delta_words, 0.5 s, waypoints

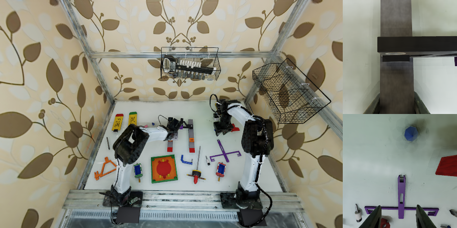R 300 791 484, 1 99 -11, 98 1 17, 43. L -24 850 515, 3 86 51, 100 -1 -4, 34. Camera 871, -2 77 64, 100 2 0

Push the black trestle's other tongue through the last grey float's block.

R right 4 up 2 near 15 tipnear 4 ccw 1 tipright 1 close 1 L left 4 down 6 near 4 ccw 1 close 34
